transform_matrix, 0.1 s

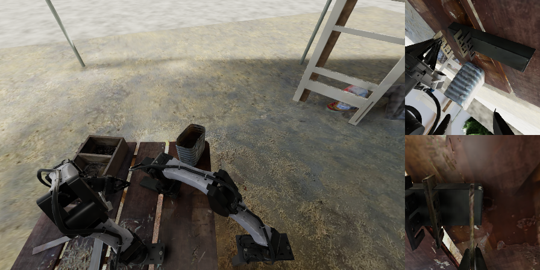R 228 143 77, -1 -3 -100, -36 -93 3, 3. L 241 333 157, 30 -74 -60, 47 66 -58, 38. Camera -91 14 849, 66 -3 -75, -3 -100 1
right matrix: 0.933 -0.359 -0.014 0.228 -0.360 -0.933 -0.029 0.143 -0.003 0.033 -0.999 0.077; gripper: 0.003
left matrix: -0.829 0.471 0.300 0.241 0.106 0.660 -0.744 0.333 -0.548 -0.585 -0.598 0.157; gripper: 0.038

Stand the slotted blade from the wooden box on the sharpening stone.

right matrix: 0.929 -0.369 -0.009 0.232 -0.369 -0.929 -0.006 0.150 -0.006 0.008 -1.000 0.077; gripper: 0.000
left matrix: -0.829 0.472 0.300 0.241 0.107 0.660 -0.743 0.333 -0.549 -0.584 -0.598 0.157
